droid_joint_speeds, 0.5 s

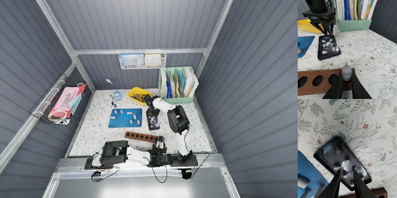R joints 32 118 93 -60 9 59, 366 -112 60, 14 -9 -99, -48 -88 1, 27. L joints -91 126 72 0 -66 -53, 142 -153 61, 90 -27 -34, -27 -96 4, 19. Camera -130 -60 892, 63 -1 -77, -3 -100 -1

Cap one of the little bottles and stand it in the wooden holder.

[0.00, 0.00, 0.01, 0.00, 0.00, 0.00, 0.70, 0.00, 0.00, -0.01, 0.01, 0.00, 0.01, 0.84]
